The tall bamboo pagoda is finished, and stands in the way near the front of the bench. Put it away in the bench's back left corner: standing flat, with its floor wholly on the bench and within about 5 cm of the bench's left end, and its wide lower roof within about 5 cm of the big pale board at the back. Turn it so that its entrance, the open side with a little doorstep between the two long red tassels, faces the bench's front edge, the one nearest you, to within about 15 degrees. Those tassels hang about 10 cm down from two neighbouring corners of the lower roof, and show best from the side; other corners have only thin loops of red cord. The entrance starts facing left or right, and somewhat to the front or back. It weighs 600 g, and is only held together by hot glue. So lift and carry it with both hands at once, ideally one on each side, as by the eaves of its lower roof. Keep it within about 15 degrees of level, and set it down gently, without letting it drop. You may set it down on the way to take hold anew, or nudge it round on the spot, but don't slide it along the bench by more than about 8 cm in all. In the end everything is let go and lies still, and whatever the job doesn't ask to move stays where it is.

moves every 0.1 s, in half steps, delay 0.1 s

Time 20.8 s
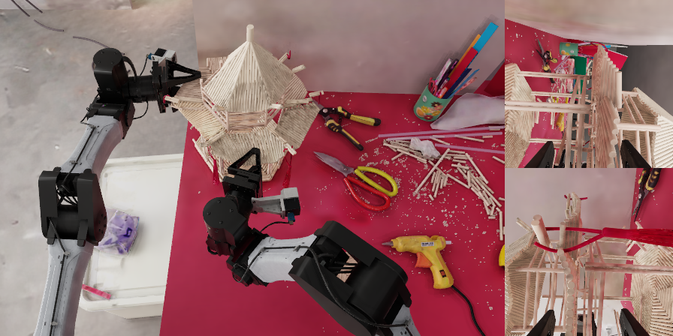C560 R503687362532503595506600495056 L474685408599501511500400507056

R499486449503502505500 L448482506504492501500
R501490427 L425474514504484501500
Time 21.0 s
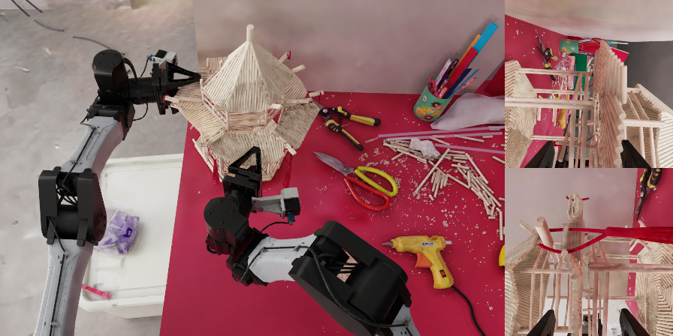C560 R503687360532502595504600496056 L472687407599501511500400507056

R501486434 L431468514506484500500
R502474439503502505500 L434460516508484500500
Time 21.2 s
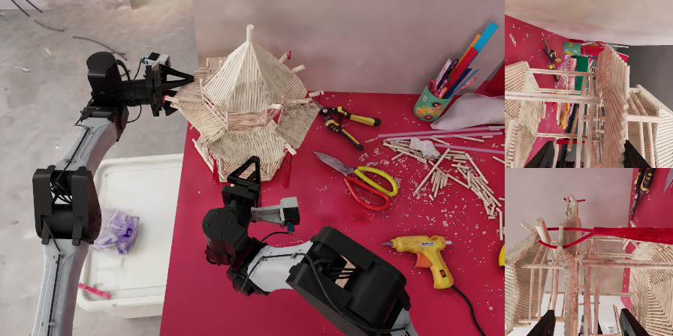C560 R501689354531503595506600495056 L466688408599501515500400509056

R509472448503504505500 L448460514510486499500
R511476447503506503500 L454466512506488500500
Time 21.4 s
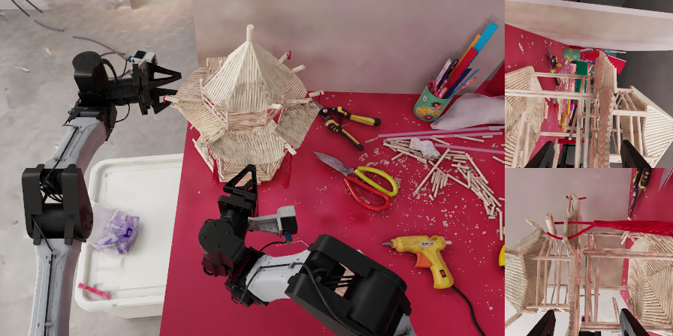C560 R501688351531503595505600496056 L461687409598501518500400506056

R508480454503504503500 L466470511504490499500
R506482459 L466470511502488499500
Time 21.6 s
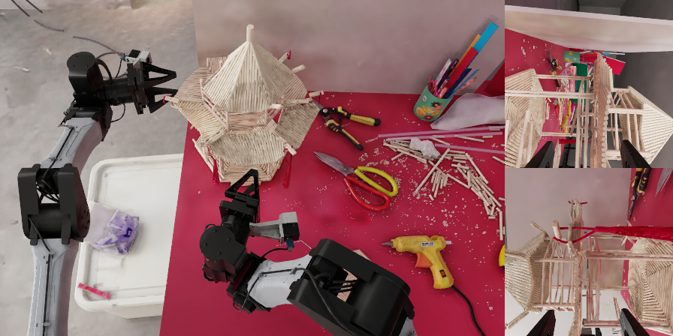C560 R501687348531502595504600496056 L459687410598501519500400505056

R510482466 L468470511502488499500
R510480468 L470472510500490500500
